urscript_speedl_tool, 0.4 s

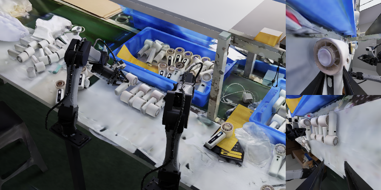R 119 1178 1331, -39 77 50, 64 62 -45, 50. L -94 1250 1595, 87 44 -20, 36 -86 -36, 40. Camera 1313, 0 64 77, 100 0 0

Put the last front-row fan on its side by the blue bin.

speedl(in_tool([0.000, 0.000, 0.000, 0.00, 0.00, 0.00]), a=5) # right
rq_move(119) # right
speedl(in_tool([-0.011, -0.029, 0.021, 0.00, 0.00, 0.01]), a=5) # left
rq_move(182) # left
